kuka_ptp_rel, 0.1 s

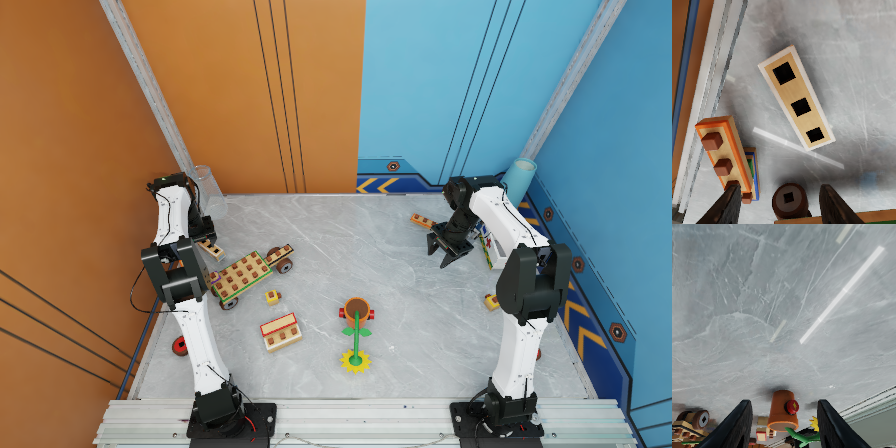R joints 7 118 109 -87 -15 66, 363 -217 138, -13 24 -96, -87 -50 -1, 47. L joints 19 138 135 -87 -3 -5, 436 466 101, -1 6 -100, 41 -91 -6, 56. Camera -135 58 871, 65 1 -76, 0 -100 -1

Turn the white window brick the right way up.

R: GRIP(47.6)
L: PTP_REL {A1 -0.25, A2 1.17, A3 0.95, A4 0.19, A5 0.48, A6 -5.75}
L: GRIP(55.6)
